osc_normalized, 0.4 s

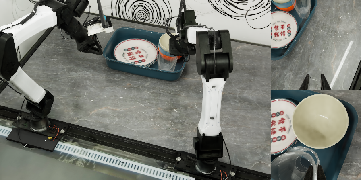R 440 -91 121, 50 34 -79, 42 -90 -12, 6. L 236 158 220, 29 -52 -80, -88 -48 0, 18. Camera -765 -302 1089, 68 22 -70, 31 -95 0

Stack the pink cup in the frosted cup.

[0.000, -0.006, -0.002, -0.006, 0.005, -0.005, 0.52, 0.000, 0.000, 0.000, 0.000, 0.000, 0.000, 0.60]
